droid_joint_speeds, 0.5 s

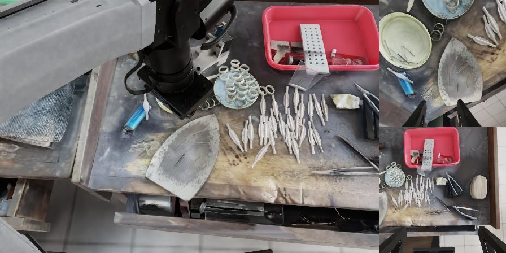R joints -14 76 97 -84 -6 -12, 271 -296 298, 46 0 -89, -1 -100 0, 95. L joints -34 105 88 -70 0 6, 290 49 114, 4 -3 -100, -65 -76 0, 40. Camera 54 0 551, 41 6 -91, 8 -100 -4

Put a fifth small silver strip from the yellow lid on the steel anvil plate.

[0.00, 0.00, 0.00, 0.00, 0.00, 0.00, 0.00, 0.00, 0.00, 0.00, 0.00, 0.00, 0.00, 0.57]
